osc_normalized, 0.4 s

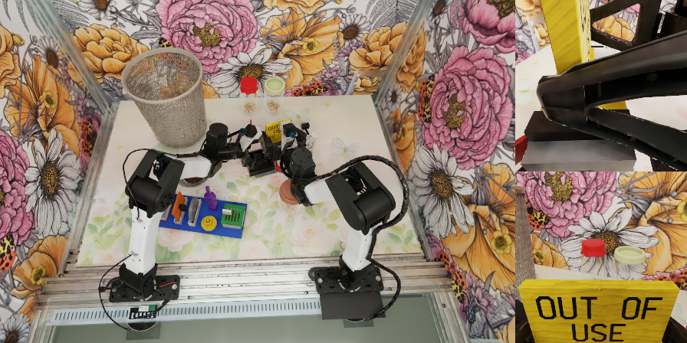R 444 -116 175, 96 27 1, 27 -96 0, 95. L 427 -71 109, 22 -95 -22, -97 -23 0, 78. Camera -155 -19 937, 51 -2 -86, -4 -100 0

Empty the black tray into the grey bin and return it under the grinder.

[-0.180, -0.056, 0.014, -0.009, 0.015, -0.012, -1.00, -0.024, 0.112, 0.043, -0.010, -0.009, 0.049, -0.64]
